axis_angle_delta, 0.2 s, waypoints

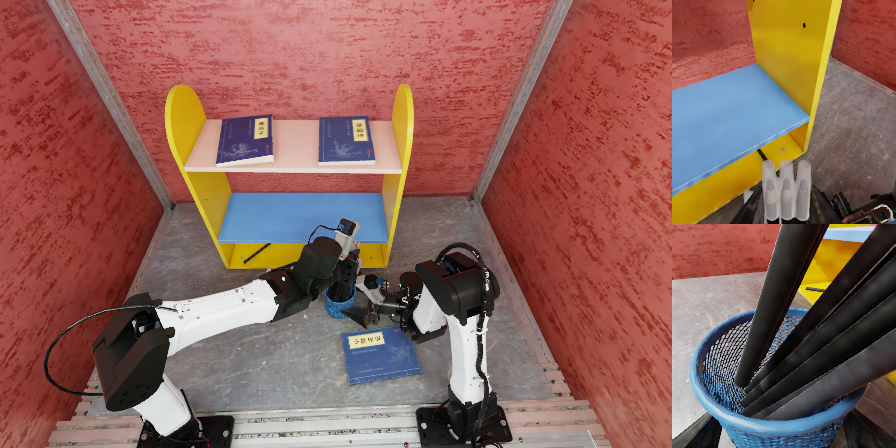R 303 -69 53, 27 95 -18, 96 -28 -2, 79. L 339 -73 230, 76 -53 -39, -57 -82 0, 30. Camera -125 -22 855, 66 -2 -75, -3 -100 0

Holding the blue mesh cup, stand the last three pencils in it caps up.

right position: 0.0 0.0 0.0; rotation: 0.10 -0.26 0.96 0.1; gripper: 7.5
left position: -0.2 0.2 -2.1; rotation: 0.72 -0.56 0.40 0.9; gripper: 2.5
